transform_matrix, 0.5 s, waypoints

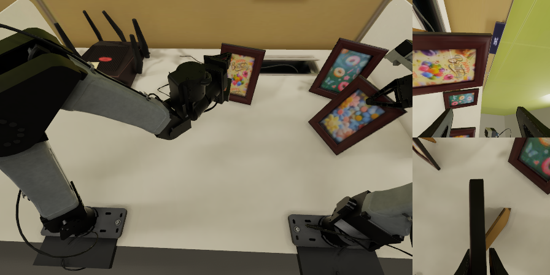R 294 -427 162, 38 41 -83, 35 -89 -28, 20. L 386 -49 184, 86 -51 -3, 9 10 99, 77. Camera -45 -9 509, 53 3 -85, 4 -100 -1
right matrix: 0.856 0.348 0.383 0.294 0.178 -0.893 0.412 -0.427 0.486 -0.285 -0.827 0.162; gripper: 0.020
left matrix: 0.506 0.090 0.858 0.386 0.852 0.097 -0.514 -0.049 -0.130 0.991 -0.028 0.184; gripper: 0.077

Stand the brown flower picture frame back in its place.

right matrix: 0.860 0.343 0.378 0.293 0.177 -0.895 0.410 -0.423 0.479 -0.286 -0.830 0.163; gripper: 0.000
left matrix: 0.505 0.090 0.858 0.386 0.853 0.099 -0.513 -0.049 -0.131 0.991 -0.027 0.184
